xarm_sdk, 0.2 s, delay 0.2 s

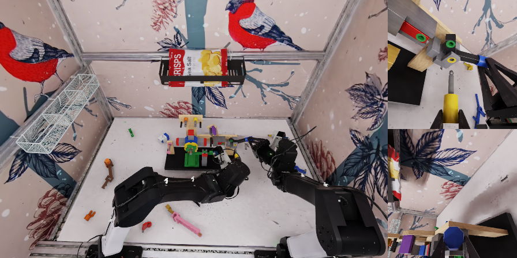R 416 -227 180, 87 44 -19, 1 -41 -91, 18. L 329 -159 153, 87 -36 -34, -1 -70 71, 15. Camera -120 -6 802, 70 4 -72, 3 -100 -2
right.set_servo_cartesian([416.4, -226.9, 179.9, -102.0, -21.1, -58.7])
right.set_gripper_position(170)
left.set_servo_cartesian([329.3, -159.3, 153.0, 115.6, -37.9, 51.4])
left.set_gripper_position(140)

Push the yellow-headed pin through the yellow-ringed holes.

right.set_gripper_position(45)
left.set_servo_cartesian([338.4, -163.1, 152.4, 116.9, -37.7, 49.6])
left.set_gripper_position(0)
